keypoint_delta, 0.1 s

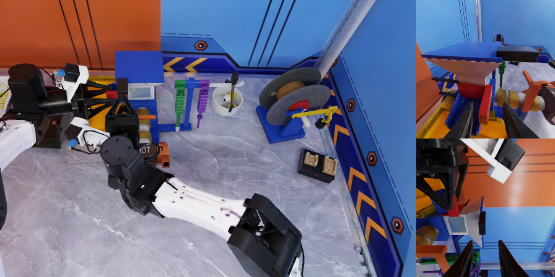R -113 589 424, -14 0 99, 2 -100 1, 36. L -167 660 500, 94 8 33, 33 1 -94, 42. Camera 847, 12 85 51, 99 -14 0

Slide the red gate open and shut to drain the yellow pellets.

R500500500500495500500504500 L506502504501502501495503509
